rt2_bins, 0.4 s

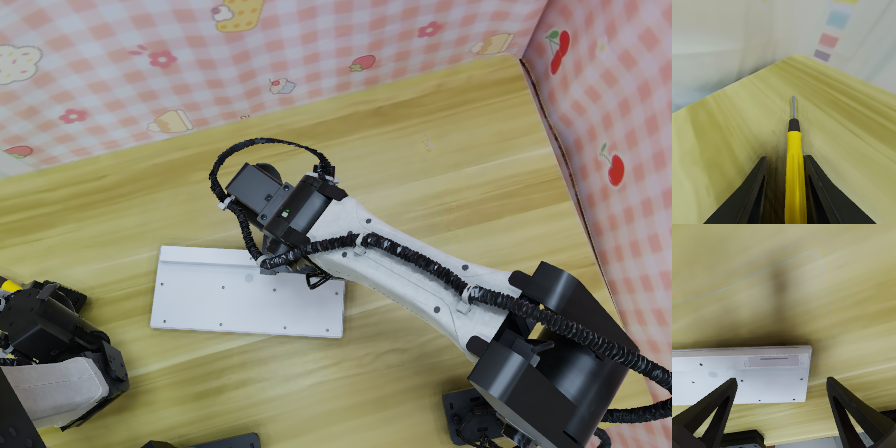R 250 4 57, -1 -1 -100, -27 -96 1, 93. L 278 447 17, 51 72 -48, 81 -59 -3, 39. Camera 141 0 758, 22 -4 -98, -19 -98 0

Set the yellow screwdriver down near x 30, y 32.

0 129 126 123 127 127 129 0 132 133 123 127 128 125 147
